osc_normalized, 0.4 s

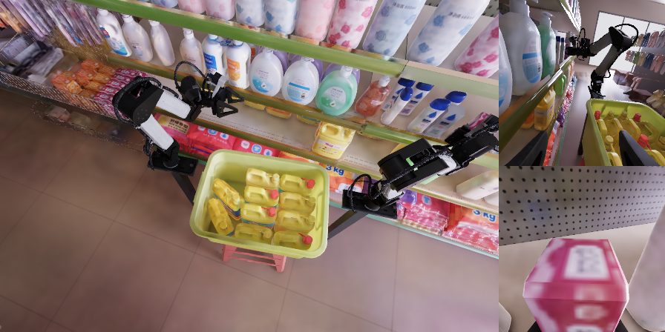R 263 -679 385, 87 -48 -12, -49 -87 0, 41. L 192 162 385, -9 -99 9, -98 10 19, 68. Camera -407 -17 1077, 45 10 -89, 22 -98 0

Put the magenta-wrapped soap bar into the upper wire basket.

[0.001, 0.000, 0.010, -0.007, -0.008, 0.008, 1.00, 0.000, 0.000, 0.000, 0.000, 0.000, 0.000, -0.45]
